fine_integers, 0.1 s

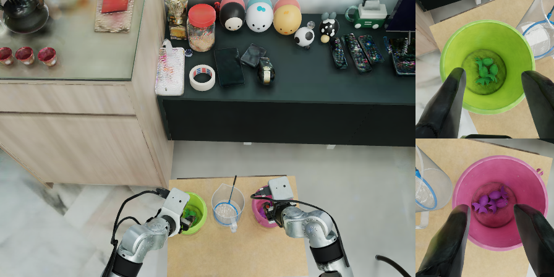R 360 -140 319, 56 14 -82, 20 -98 -3, 36. L 354 106 315, 51 -32 -80, -51 -86 1, 49. Camera 59 32 1295, 46 -1 -89, -5 -100 -2
36043,-13952,31925,-29038,-2828,-9074,3578,35409,10593,31450,27148,-7466,9115,4869

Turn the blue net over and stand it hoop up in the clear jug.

36684,-12909,32996,-28279,-2769,-10180,3376,35357,10222,32315,26611,-7094,9849,5034
